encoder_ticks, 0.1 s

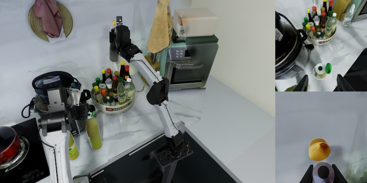R joints 15 125 148 -18 26 3, 601 -171 508, 98 -19 7, -19 -98 -9, 31. L joints -12 56 87 -70 20 15, 217 142 373, 64 -49 -59, -61 -79 0, 49. Camera -370 167 973, 65 -32 -68, -44 -90 0
2216,3474,3733,1839,2341,2081,31,1906,2687,3036,1255,2274,2222,49

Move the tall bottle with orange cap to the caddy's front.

2222,3350,3602,1831,2307,2088,0,1906,2687,3036,1255,2274,2222,49
